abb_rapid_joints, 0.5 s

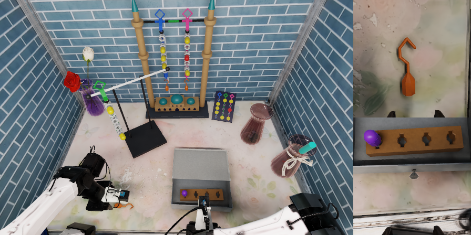R joints 101 82 55 -73 30 107, 46 -102 119, 52 -5 -85, -7 -100 1, 38. L joints -9 62 36 -64 14 86, 136 244 74, -3 -24 -97, -100 9 1, 36. Camera -89 -39 847, 65 3 -76, 1 -100 -3
T_ROB_R: MoveAbsJ [101.1,81.8,55.1,-72.9,30.1,107.4], vmax, fine, tool0;
T_ROB_R: g_MoveTo 37.9;
T_ROB_L: MoveAbsJ [-8.6,61.5,36.0,-63.9,14.0,85.9], vmax, fine, tool0;
T_ROB_L: g_MoveTo 35.8;

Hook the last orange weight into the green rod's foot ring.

T_ROB_R: MoveAbsJ [101.4,82.6,51.9,-69.7,32.2,107.8], vmax, fine, tool0;
T_ROB_R: g_MoveTo 38.5;
T_ROB_L: g_MoveTo 36.0;
